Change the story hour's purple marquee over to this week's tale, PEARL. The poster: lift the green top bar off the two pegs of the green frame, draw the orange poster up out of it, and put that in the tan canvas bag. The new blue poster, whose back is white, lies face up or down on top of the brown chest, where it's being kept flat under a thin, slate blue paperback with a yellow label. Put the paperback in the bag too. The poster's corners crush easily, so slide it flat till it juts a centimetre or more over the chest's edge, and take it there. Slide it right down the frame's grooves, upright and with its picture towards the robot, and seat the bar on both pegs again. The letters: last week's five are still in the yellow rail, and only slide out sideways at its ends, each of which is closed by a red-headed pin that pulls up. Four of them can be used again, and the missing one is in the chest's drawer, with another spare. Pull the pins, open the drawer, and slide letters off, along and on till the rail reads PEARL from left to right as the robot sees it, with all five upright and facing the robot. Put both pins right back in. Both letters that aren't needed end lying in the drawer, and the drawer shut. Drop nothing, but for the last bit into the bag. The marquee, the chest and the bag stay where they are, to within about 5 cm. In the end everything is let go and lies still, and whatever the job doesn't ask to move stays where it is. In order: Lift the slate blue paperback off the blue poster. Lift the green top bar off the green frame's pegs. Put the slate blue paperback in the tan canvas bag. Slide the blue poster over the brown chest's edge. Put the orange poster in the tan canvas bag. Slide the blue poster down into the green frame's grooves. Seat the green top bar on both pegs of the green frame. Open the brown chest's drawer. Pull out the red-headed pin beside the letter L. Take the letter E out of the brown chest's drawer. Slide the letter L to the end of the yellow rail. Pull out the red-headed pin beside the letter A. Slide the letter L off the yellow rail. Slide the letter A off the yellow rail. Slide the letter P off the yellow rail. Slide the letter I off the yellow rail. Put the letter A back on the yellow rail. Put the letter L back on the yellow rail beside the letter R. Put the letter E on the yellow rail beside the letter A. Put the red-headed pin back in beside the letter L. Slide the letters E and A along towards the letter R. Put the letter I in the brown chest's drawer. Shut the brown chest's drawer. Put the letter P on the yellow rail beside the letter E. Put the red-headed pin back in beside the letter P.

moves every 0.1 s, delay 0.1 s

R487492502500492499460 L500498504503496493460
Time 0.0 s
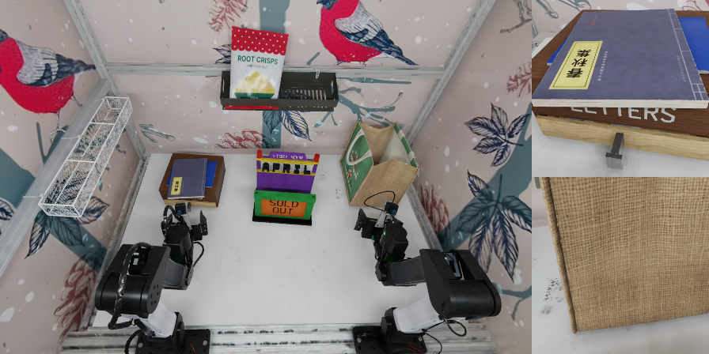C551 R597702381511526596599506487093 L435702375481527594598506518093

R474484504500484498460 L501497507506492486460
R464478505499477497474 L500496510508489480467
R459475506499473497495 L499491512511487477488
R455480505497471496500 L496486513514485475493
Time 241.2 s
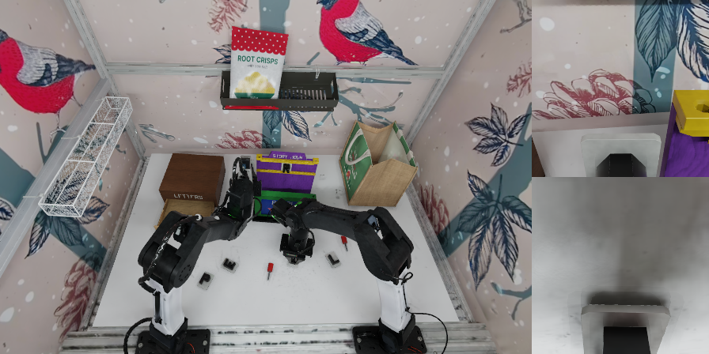C551 R527724343497598478599499483019 L487680409504514599600500496023

R500500500500500500513 L505502503
L506503504
L507507503
L506511502
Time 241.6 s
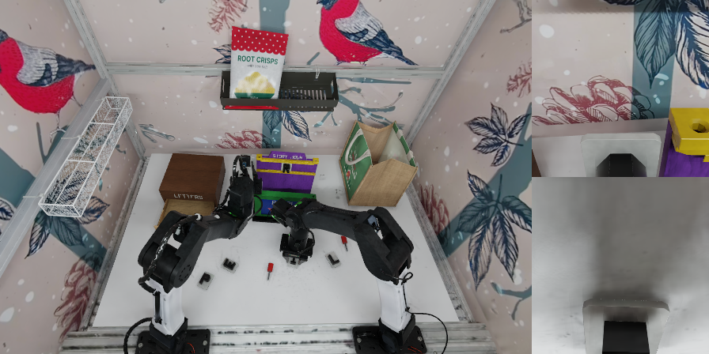C551 R527724343497598478599499483033 L488678410504512599600499496023

R498487502502500501500 L506514502
R496475503503500502500 L507515501497500502490
R497469502502500502500 L507514500
R499467501 L506514500
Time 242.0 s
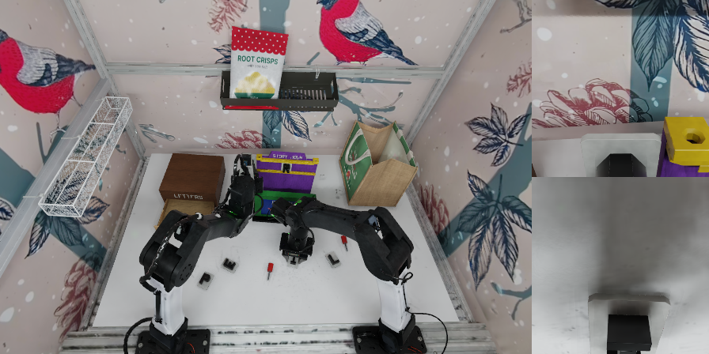C551 R527722343497598479599499483033 L488678410504512599600499496023

R508460499502498501500 L504513500
R516453500502495500500 L503513500
R515459500502494501500 L503513500
R527473499503488500495 L503514500
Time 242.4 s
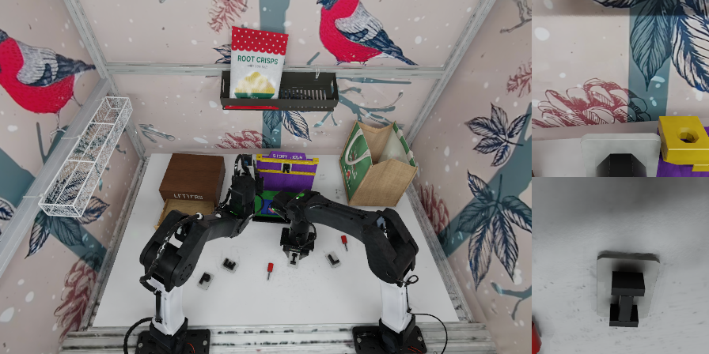C551 R527713344497598479599500485033 L489678410504512599600499496023

R540488498502482499495 L503512500
R538495497502483498500 L503508500
R541496499503480499500 L502503499
R541494502504476500500
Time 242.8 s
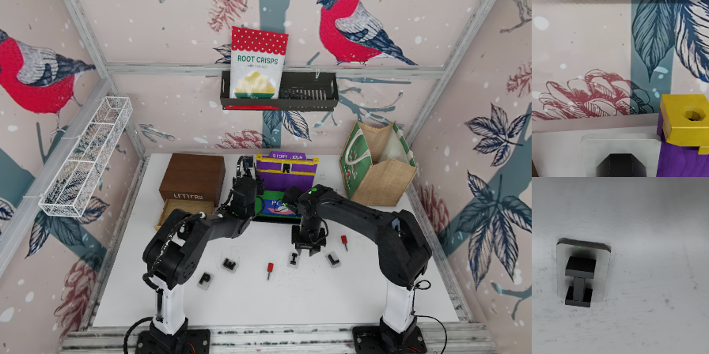C551 R536710344499598479600500496029 L489681410503514599600500497023

R544493502505474501500
R542492505506475501500
R536493503505477501500
R522494502505482501500
